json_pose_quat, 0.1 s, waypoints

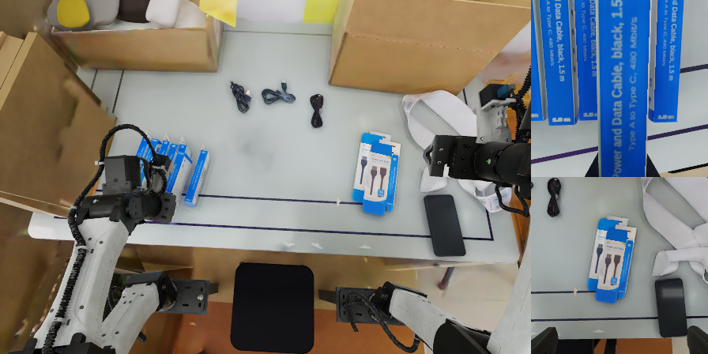R 277 -314 315, 46 -1 -89, -2 -100 0, 94. L 217 271 89, 31 -12 -94, -18 -98 7, 22. Camera 45 20 817, 33 1 -94, 5 -100 0
{"right": {"position": [0.277, -0.314, 0.315], "rotation": [0.000, 0.971, -0.011, 0.239], "gripper": 0.094}, "left": {"position": [0.217, 0.271, 0.089], "rotation": [0.048, 0.982, -0.083, 0.160], "gripper": 0.022}}

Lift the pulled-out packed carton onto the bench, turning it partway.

{"left": {"position": [0.215, 0.270, 0.116], "rotation": [0.048, 0.982, -0.083, 0.165], "gripper": 0.019}}
